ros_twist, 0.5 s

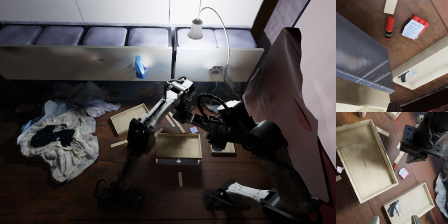R 183 -118 354, 49 35 -80, 85 -40 35, 31. L 334 -78 165, -13 -37 -92, 73 -67 16, 0. Camera -132 49 943, 56 -2 -83, -1 -100 2

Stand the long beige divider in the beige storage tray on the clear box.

right_twist: {linear: {x: 0.001, y: 0.001, z: 0.001}, angular: {x: 0.00, y: 0.00, z: 0.00}}
right_gripper: {position: 0.030}
left_twist: {linear: {x: 0.084, y: 0.048, z: -0.062}, angular: {x: 0.55, y: -0.51, z: -0.13}}
left_gripper: {position: 0.016}
